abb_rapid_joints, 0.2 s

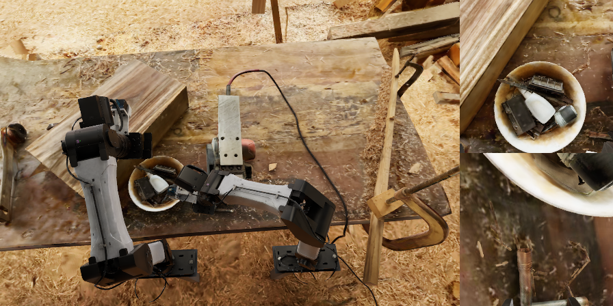R joints 62 101 71 -43 2 -20, 185 105 72, 17 24 -96, 98 -17 13, 37. L joints 12 77 98 -85 6 11, 273 272 297, 45 -1 -89, -1 -100 1, 95. Camera -105 10 971, 46 -1 -89, -4 -100 -1
T_ROB_R: MoveAbsJ [62.1,100.8,71.0,-43.4,2.1,-19.7], vmax, fine, tool0;
T_ROB_R: g_MoveTo 37.4;
T_ROB_L: MoveAbsJ [12.3,77.1,97.8,-84.7,6.1,11.2], vmax, fine, tool0;
T_ROB_L: g_MoveTo 94.6;

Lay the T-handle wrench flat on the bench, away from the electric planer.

T_ROB_R: MoveAbsJ [62.6,101.9,72.7,-44.2,1.3,-20.1], vmax, fine, tool0;
T_ROB_R: g_MoveTo 36.0;
